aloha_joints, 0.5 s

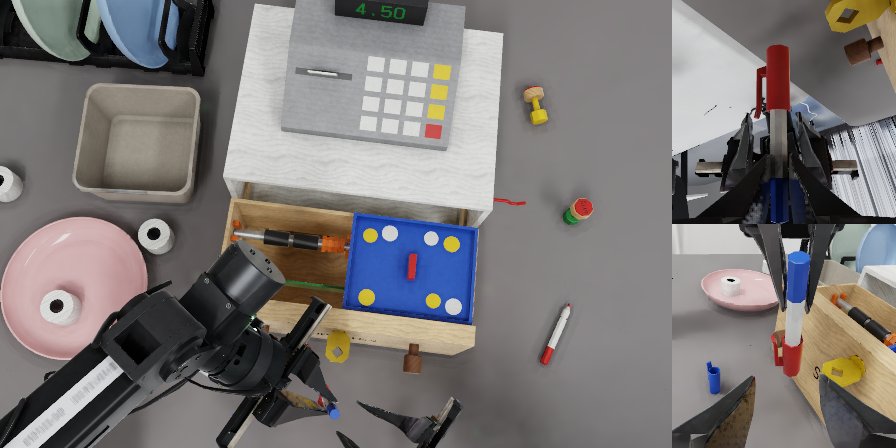R joints 71 45 14 16 13 -7, 148 -33 157, 54 79 -28, 84 -52 15, 39. L joints -41 87 76 -61 45 -102, 167 5 201, -29 -67 -68, 84 -52 15, 9. Camera 160 5 907, 28 0 -96, 6 -100 2
[-0.714, 1.515, 1.333, -1.060, 0.778, -1.781, 0.11, 1.238, 0.777, 0.246, 0.275, 0.232, -0.127, 0.45]

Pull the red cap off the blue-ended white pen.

[-0.716, 1.520, 1.340, -1.060, 0.793, -1.788, 0.00, 1.238, 0.773, 0.245, 0.290, 0.220, -0.131, 0.44]
